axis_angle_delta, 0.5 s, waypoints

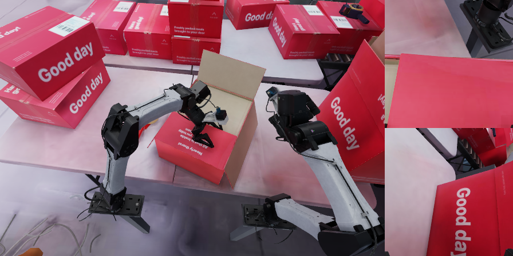R 288 -331 344, 77 -47 -43, 10 -58 81, 94. L 246 -71 199, -36 -71 -61, -92 39 10, 95. Camera -184 10 864, 57 2 -82, 7 -100 3

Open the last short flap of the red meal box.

right position: 0.0 0.0 0.0; rotation: -0.78 -0.16 0.61 0.1; gripper: 9.5
left position: -7.1 3.3 10.2; rotation: 0.72 0.69 0.07 4.0
